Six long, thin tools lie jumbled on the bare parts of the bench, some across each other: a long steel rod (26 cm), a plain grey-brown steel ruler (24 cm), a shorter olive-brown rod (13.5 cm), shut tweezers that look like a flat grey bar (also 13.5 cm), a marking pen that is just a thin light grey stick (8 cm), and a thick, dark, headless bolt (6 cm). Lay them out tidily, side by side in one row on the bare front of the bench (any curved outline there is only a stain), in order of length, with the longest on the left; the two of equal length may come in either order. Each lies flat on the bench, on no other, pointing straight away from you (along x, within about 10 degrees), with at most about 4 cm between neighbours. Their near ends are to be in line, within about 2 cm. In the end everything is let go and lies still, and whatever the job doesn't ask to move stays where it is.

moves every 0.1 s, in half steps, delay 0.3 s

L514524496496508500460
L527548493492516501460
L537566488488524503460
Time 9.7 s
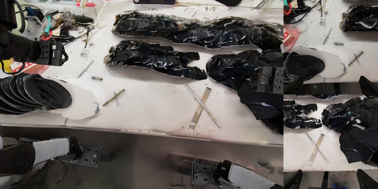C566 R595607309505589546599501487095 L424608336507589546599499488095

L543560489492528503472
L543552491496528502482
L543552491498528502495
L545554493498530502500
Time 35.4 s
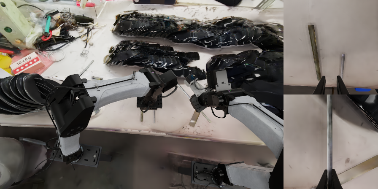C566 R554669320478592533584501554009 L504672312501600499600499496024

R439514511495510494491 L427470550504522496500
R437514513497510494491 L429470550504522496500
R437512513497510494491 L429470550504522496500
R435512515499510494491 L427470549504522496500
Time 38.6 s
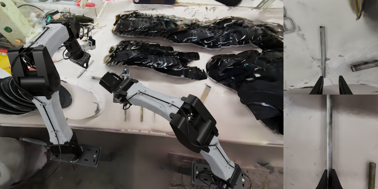C566 R479677329493593536600509497009 L423673368499600497586499449027

R520524498501502488491 L486504522508504495500
R511514495499502494491 L488504521506504495500
R507512493 L492500519506504495500
R507512493 L496494517506502495500
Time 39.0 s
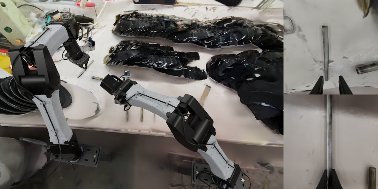C566 R481681330499592538600503495009 L421675369499600497585499447027

R507510491 L498490514508502495500
R505510491 L498490514508502495500
R505510491 L498490514508502495500
R505510491 L499490512506500495500
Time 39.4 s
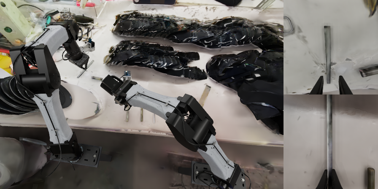C566 R482681330500592539600502495009 L421676369499600496585499447027

R503510492 L501490510
R503508494 L503492508
R501508494 L504496502
R501508494
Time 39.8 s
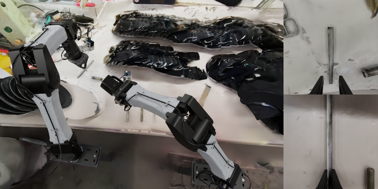C566 R482681330500592539600502494009 L420675371500600499584500446027

R501508494
R502508496
R502508496
R501508494
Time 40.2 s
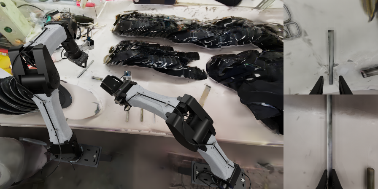C566 R482681330500592539600502494009 L420675371501600499584499446027

R502506496
R502508496
R502502496498498498514 L502520500
R502500496498500498510 L504542500
R489474507502496504509 L504550498
R470450519507494511500 L504554496
R470424519508494513500 L504548498
R472398521509494511500 L504546498
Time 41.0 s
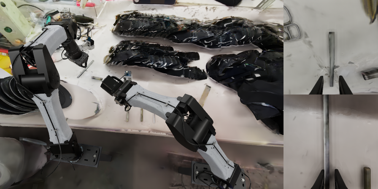C566 R483681330502592539600500494019 L420677372501600500584499446027

R490386519509498511500 L503538494
R508384517509500509500 L503532492
R539406510509504509525 L503526492
R559412509509508511525 L503526490
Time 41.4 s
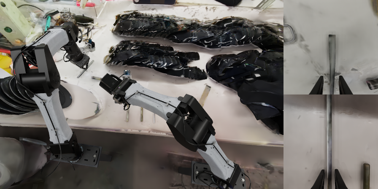C566 R481677330501593537600501495019 L420681372501600502584500446027

R572422512512512513515 L503526490494500501500
R569428524514516517500 L503524488494500501500
R564436529516516518500 L503522494494500501500
R561438527516516518500 L502514502
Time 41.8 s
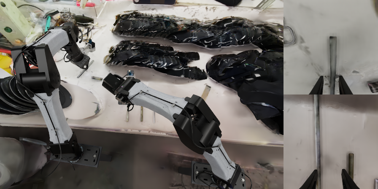C566 R491675325506595531600496493043 L420681373501600502584500446027

R559436527516516518500 L503506506
R559434527516516518500 L502506504
R561436527516516518500 L502506504
R563438525516514518500 L502506504
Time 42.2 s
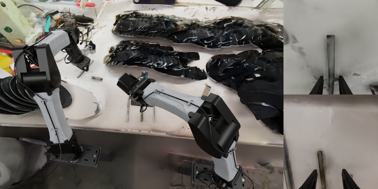C566 R504677323509595528599494486044 L420683372501600500584499446027

R563440525516514516500 L500506504
R563442525518514516500 L500506502
R563444525518514514500 L500506502500498502479
R567448525516512514500 L498506502500498502479
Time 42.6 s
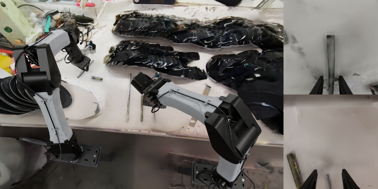C566 R519676320511596524597495477044 L420683372501600499584498446027

R567448527515512512500 L498498500498500500483
R569450526515510512500 L498492498498500500491
R567452525517508510500 L500476498498500500491
R569454522517508510500 L500460498500500500491
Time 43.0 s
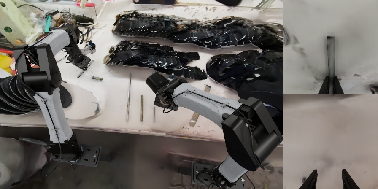C566 R530676319512597522595495469044 L420683372501600499585499447009

R569456522517508510500 L500462498
R571458524517508508500 L500464496
R571460524517508508500 L502470496
R571462524517506506500 L502470496
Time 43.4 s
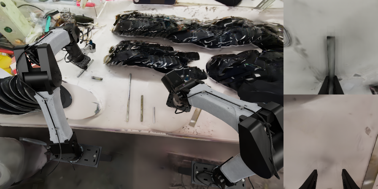C566 R543677316513597518592495461044 L420683373501600499585499447009

R548462529517502506500 L500470498
R542462530519500506500 L500470498
R540462532519500506500 L500472500
R545464527519502506500 L500472504
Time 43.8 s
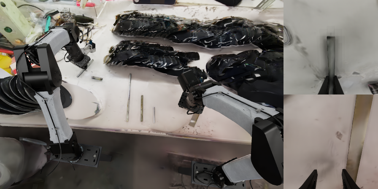C566 R556677314513598515589495454044 L420682372501600498585498447009

R534460532521502504500 L500474504
R526462531521498504500 L501478506
R522462534520498502500 L500486504
R526462533520500502500
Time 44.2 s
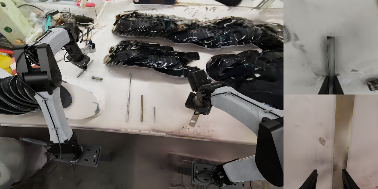C566 R563678313512598513587495451044 L420681372501600497585497447009

R526462533520500502500
R522462534520500502500 L500504500
R522462534520500502500 L500504500
R522462534520500502500 L500504500
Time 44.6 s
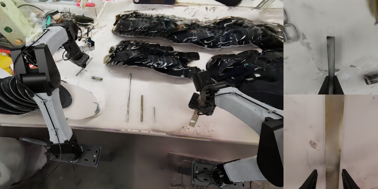C566 R567679312512599511586495450044 L420678372501600500585499447009

R520462534522498502500 L500504500
R514462535522498502500 L500504500
R508460537522496502500 L500504500
R506458538522498502500 L500504500
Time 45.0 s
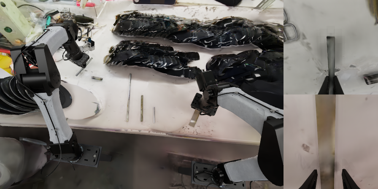C566 R569680312512599510586495448044 L420678372501600500585499447009

R506458538522498500500
R508458537522498500500
R506462534520498500500 L500504500
R505474526514498498500
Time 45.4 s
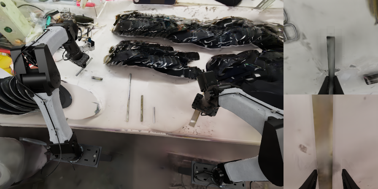C566 R570680312511599511586496449044 L420678372501600500585499447009

R504486518508500499500
R503492512
R503494510
R501496506
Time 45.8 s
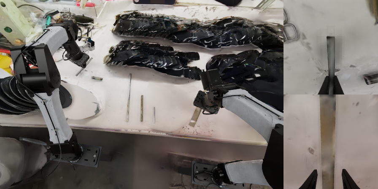C566 R570676315510598519586501450044 L420678372501600500585499447009

hold
hold
hold
hold
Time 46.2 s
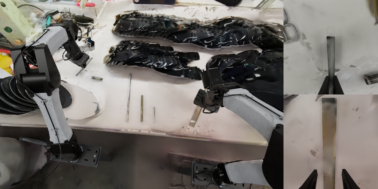C566 R570675317511597520586501449044 L420678372501600500585499447009

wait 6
R500522500 L500484500
R500542500 L500466498
R500552500 L500440498
R501558492 L501422492
R501546492 L521424471496496500491
R501536494 L541436451494490501491
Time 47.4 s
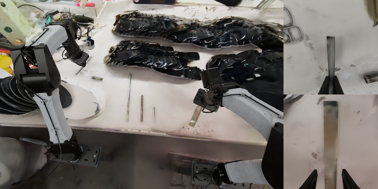C566 R570678318511597521586501449044 L420675374501600501585500447009

R501528494 L561454435494488501491
R501524492 L571460432498486500491
R503520488 L569470434500484500491
R502518486 L566476440502480500491
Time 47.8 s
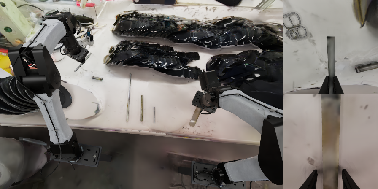C566 R570682318511597522586502449044 L425668371501600499586499449009

R502518484494500499500 L565480448506480499491
R502518484494500499500 L565482450506480499491
R503518490494500499500 L567482452508480499491
R501518494494500499500 L567482452508480499491
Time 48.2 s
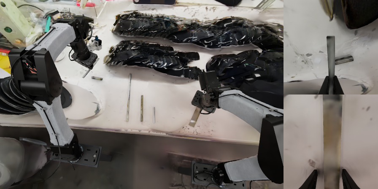C566 R570682319511597523586502449044 L436667361501600496588497453009

R501518492494500499500 L567484452508480499491
R501518492494500499500 L567484452508480499491
R501518492 L565486452506478497491
R501516492 L563488451506478497491
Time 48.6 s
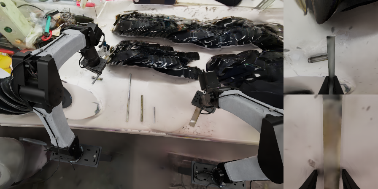C566 R570682319511597523586502449044 L449667352501600496592498460009

R501516492 L563488449506478497491
R501518492 L565488448506478497491
R501518492494500499476 L567486448506478497491
R501518492494500499476 L567488450506478497491
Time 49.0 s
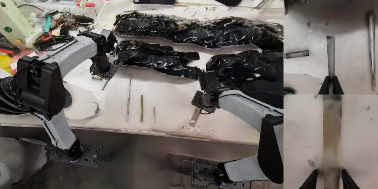C566 R570682319511597523586502449044 L460668345500600497594499467009

R499512492494500501479 L565490448504478498491
R501508488492500501487 L562492447504478498491
R501490488492500501488 L560492447504478498491
R501472488492500501488 L560494447504478498491
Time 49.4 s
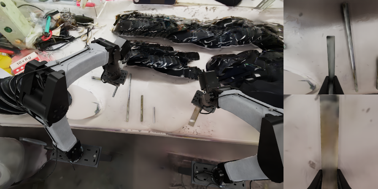C566 R570682319511597523586502449026 L471668338501600498596499472009

R501472492 L561494449504478498491
R499476494 L561496449504478498491
R500480498 L561500449502476498491
R498480502 L563506449500476498491
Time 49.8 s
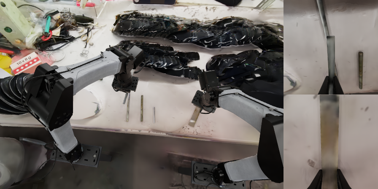C566 R570681318512597521586500449026 L482669329501600498598499479009

R498480504 L563512451500478498491
R498480504 L565516454500478498491
R498482504 L560522459500478498491
R497486506 L553524468500480498491
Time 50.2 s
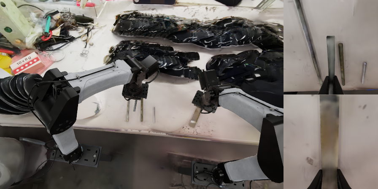C566 R571681317512598518586499449026 L495670320502600499599498487009

R496494504 L539524475500482498491
R496500502 L523526487502486498491
L512526497502490498491
L502528502
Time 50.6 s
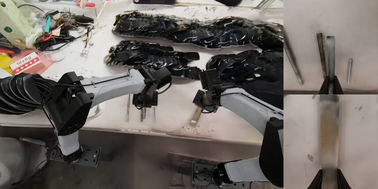C566 R571678317511597519586500449026 L503675313502600499600498494009

L494530497
L489530495
L491526495
L491526495
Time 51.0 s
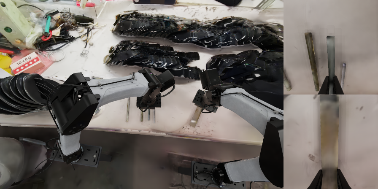C566 R570678317511598519586500449026 L506678313504600500600496498009

L489522495
L489522493
L489520495
L489516493
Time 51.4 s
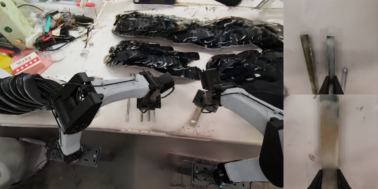C566 R570678317511598519586500449026 L506681313504600500600496498009

L487514493
L487510493
L487508493
L485508492497500506491
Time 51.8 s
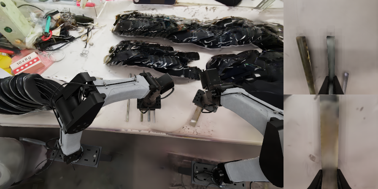C566 R570678318511597520586501449026 L507682314505600501600495499009

L485508492497500506491
L487508491
L487506493
L491502495
L494500497
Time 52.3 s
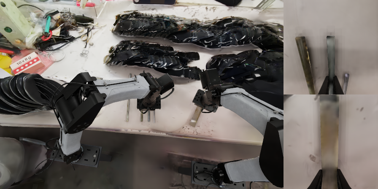C566 R570678318511597520586501449026 L506683313504600500600496499009

L494502497
L494500497
L494500497
L494500497
L494500497
L494500497
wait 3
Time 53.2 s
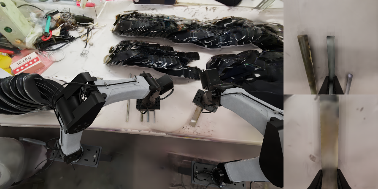C566 R570678318511597520586501449026 L505683313502600500600498499009

hold
hold
hold
R502482498 L502494500500500498514
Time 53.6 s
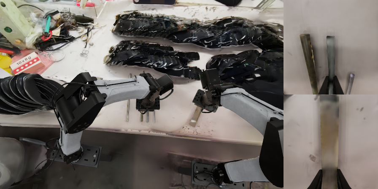C566 R570678318511597520586501449026 L505683313502600499600498499009

R502466498 L502490500500500498510
R484460498500498500490 L502464502502500498508
R466454504504494500490 L509438505
R440458505506490499490 L502420514503494494500
R424464503504488500490 L499408524507486489500
R416468503504488500490 L476422537509472487500
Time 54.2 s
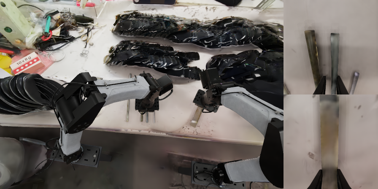C566 R569676317511598518586500450026 L502682311498600497600502499019

R418472505504490500490 L457444551507462489500
R420480503502490498490 L442464561507454491513
R422488501500492496490 L436480558505454491513
R422490501500492496490 L438482555507454491508
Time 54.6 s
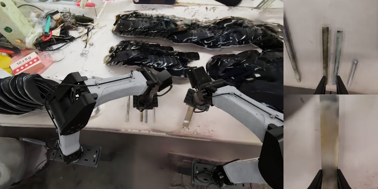C566 R555672317507597521591502459026 L499673314499600497600501508019

R420490503500492496490 L444478559509456489500
R420488505500490496490 L449474564513456488500
R420490505500490496490 L449474566513456488500
R420492503502490496490 L447476566513454488500
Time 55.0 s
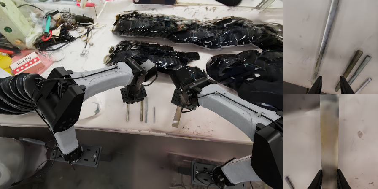C566 R541671317506598521594502466026 L485674321497600495594505533032

R422492503502490496490 L445476567515454490500
R420494503502490496490 L443478567515454490500
R420494507502490496490 L443478567515456490500
R420496507500490496490 L443480569515456490500
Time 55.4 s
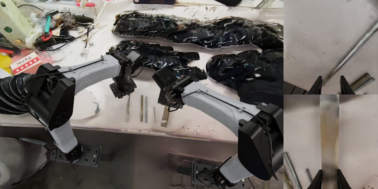C566 R526670318503597522597503474026 L474674329498600494584505554032

R420498507500488496490 L441482569515456492500
R421500509500488496490 L442482571515456492500
R420502507500488496490 L442484573515456494500
R421506511499488494490 L442486577515454494500
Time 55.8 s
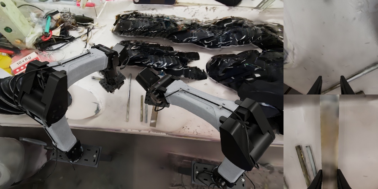C566 R512670320502597522598503481026 L463674336499600495568505573032

R423508511499486494490 L443490579515454494500
R432518522499486494490 L440496575514454496500
R447524526499486494490 L444496571514458496500
R468522524499490494490 L461494561514470496500
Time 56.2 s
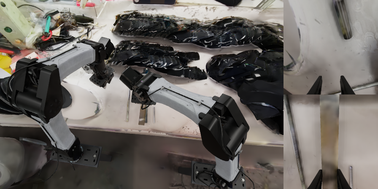C566 R499671322500597523599503488026 L453673342500600496552503585032

R487524512499492494490 L468496558514474496500
R498522500499494494490 L474498555514476498500
R500520498500494496490 L474498553514478498500
R500524498500494496490 L474498551514480498500
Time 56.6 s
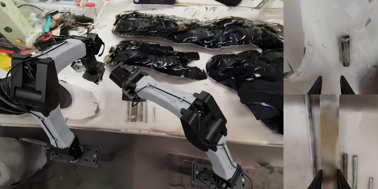C566 R490675327499597523600503492026 L443674348500600496533503594032

R502528498500496496490 L477494549514484498500
R502530498500496496490 L487492544514488498500
R502530498500496496490 L494490537514494498500
R500530498 L498490532514496498500
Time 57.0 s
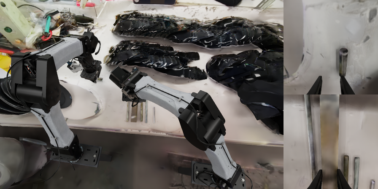C566 R490677327499597523600502493026 L439676351500600496522504597032

R500526498500496496490 L498490532514498498500
R500526498500496496490 L498490532514498498500
R502524498500496496490 L498488532514498498500
R502520498500496496490 L497490528512498499500
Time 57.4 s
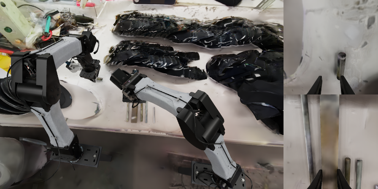C566 R490679327499597523600502493026 L438676352500600496521503598032

R502518496499496494490 L498490522508498499500
R502514498499496494490 L499494512
R504514496499496494490 L501496506
R502514496499496494490
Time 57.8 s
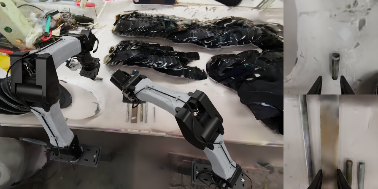C566 R490681327499597523600503493026 L438675355501600501520499598032

R504514496499496494490
R502514496
R501512494
R501510492 L500502496
